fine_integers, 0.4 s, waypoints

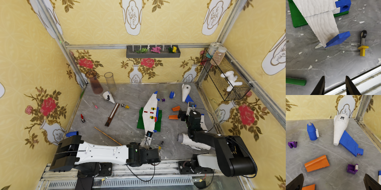R 347 -319 111, 91 -16 -38, -16 -99 4, 94. L 93 -2 106, 49 -22 -85, -44 -90 -1, 32. Camera -109 17 849, 64 -1 -77, -2 -100 0
34699,-31890,11083,25076,-1752,16764,9380,9289,-202,10625,28397,-6602,8265,3214

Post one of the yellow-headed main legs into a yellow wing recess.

34710,-31890,11110,25081,-1739,16765,9380,8078,-7256,7572,28230,-8365,6476,3221
